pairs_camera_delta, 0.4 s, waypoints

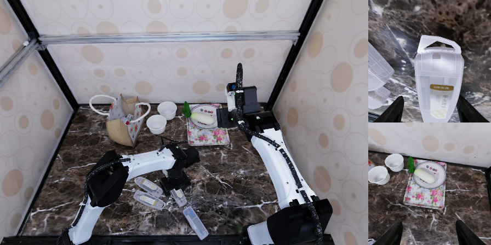R 165 -31 786, -12 -14 98, 98 -15 10, 71. L -37 295 878, -1 77 63, 87 -31 39, 68. Camera 882, 0 -65 -76

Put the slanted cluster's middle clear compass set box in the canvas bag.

R: grip=+1 | L: position x=+8 y=+1 z=+4 rotation rx=+1.1 ry=+1.0 rz=-0.9 grip=-6
